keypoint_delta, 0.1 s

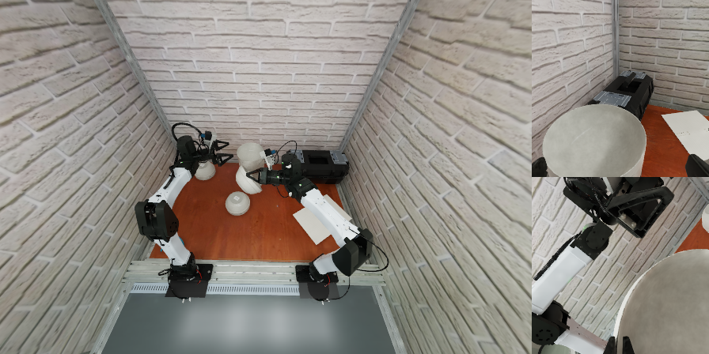R -65 488 417, -96 15 22, 25 78 58, 4. L -179 491 582, 93 3 36, 36 -2 -93, 93. Camera 877, 1 77 64, 100 -1 0

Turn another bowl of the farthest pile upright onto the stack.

R486498473510564478511545482 L510508488494552514484562499
